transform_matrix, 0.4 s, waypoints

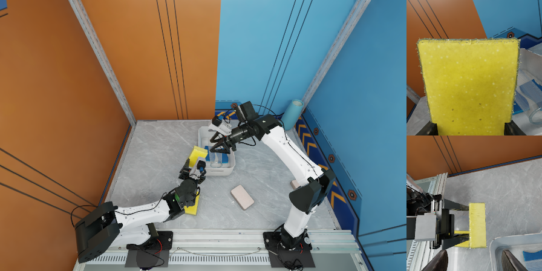R 299 26 317, -8 85 -52, 98 -3 -20, 55. L 281 107 219, 100 -9 -4, -10 -91 -41, 55. Camera -113 56 881, 64 1 -77, 1 -100 -1
right matrix: 0.186 0.980 -0.075 0.299 0.523 -0.034 0.852 0.026 0.832 -0.198 -0.519 0.317; gripper: 0.055
left matrix: -0.005 -0.100 0.995 0.281 -0.409 -0.908 -0.093 0.107 0.912 -0.408 -0.037 0.219; gripper: 0.055

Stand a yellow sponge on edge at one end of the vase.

right matrix: 0.172 0.984 -0.037 0.295 0.524 -0.060 0.850 0.071 0.834 -0.165 -0.526 0.290; gripper: 0.054
left matrix: -0.030 -0.101 0.994 0.281 -0.375 -0.921 -0.105 0.105 0.927 -0.376 -0.010 0.230; gripper: 0.051
